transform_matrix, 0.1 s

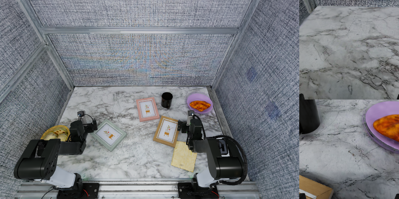R 378 -302 69, 88 -2 -47, -1 -100 3, 95. L 375 343 81, 90 19 -39, 17 -98 -7, 95. Camera -121 -59 890, 64 0 -77, 0 -100 0
right matrix: 0.467 -0.006 0.884 0.378 0.026 -0.999 -0.021 -0.302 0.884 0.033 -0.467 0.069; gripper: 0.095
left matrix: 0.400 0.174 0.900 0.375 0.008 -0.982 0.187 0.343 0.916 -0.067 -0.395 0.081; gripper: 0.095

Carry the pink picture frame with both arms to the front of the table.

right matrix: 0.467 -0.006 0.884 0.380 0.026 -0.999 -0.021 -0.301 0.884 0.033 -0.467 0.073
left matrix: 0.401 0.174 0.900 0.377 0.011 -0.983 0.186 0.340 0.916 -0.064 -0.395 0.086
